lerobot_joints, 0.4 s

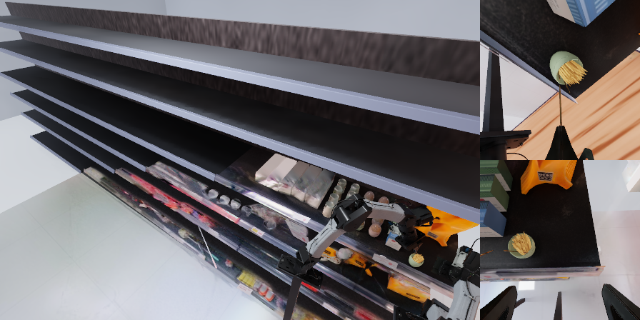R joints -19 31 31 -45 -8 -8, 204 -297 145, 71 -10 -70, -14 -99 0, 85. L joints -54 116 99 -45 14 -104, 260 -178 132, 7 -51 -86, 70 -58 41, 0. Camera -677 205 1094, 71 39 -59, 48 -88 0
{"right_j1.pos": -18.9, "right_j2.pos": 31.0, "right_j3.pos": 31.0, "right_j4.pos": -45.2, "right_j5.pos": -7.7, "right_j6.pos": -7.7, "right_grip.pos": 93, "left_j1.pos": -53.8, "left_j2.pos": 116.2, "left_j3.pos": 98.9, "left_j4.pos": -44.7, "left_j5.pos": 13.8, "left_j6.pos": -103.5, "left_grip.pos": 0}

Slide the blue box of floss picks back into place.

{"right_j1.pos": -18.9, "right_j2.pos": 31.0, "right_j3.pos": 31.0, "right_j4.pos": -45.2, "right_j5.pos": -7.7, "right_j6.pos": -7.7, "right_grip.pos": 93, "left_j1.pos": -54.2, "left_j2.pos": 120.1, "left_j3.pos": 102.0, "left_j4.pos": -41.3, "left_j5.pos": 13.5, "left_j6.pos": -104.3, "left_grip.pos": 0}
